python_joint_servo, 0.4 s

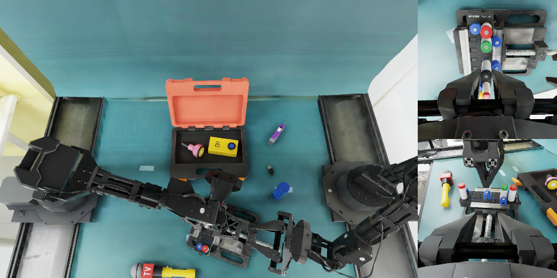R joints 49 7 51 77 -62 -32, -139 -111 118, 26 91 -31, 96 -28 0, 33. L joints -13 26 -14 1 76 -85, -111 -5 114, 1 -3 -100, -34 -94 2, 17. Camera -202 -7 873, 42 1 -91, 0 -100 -2
right.servo_j([0.849, 0.127, 0.893, 1.345, -1.075, -0.555])
right.gripper.move(0.033)
left.servo_j([-0.234, 0.458, -0.240, 0.018, 1.322, -1.480])
left.gripper.move(0.017)

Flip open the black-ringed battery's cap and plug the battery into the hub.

right.gripper.move(0.034)
left.servo_j([-0.236, 0.455, -0.230, 0.016, 1.314, -1.482])
left.gripper.move(0.000)
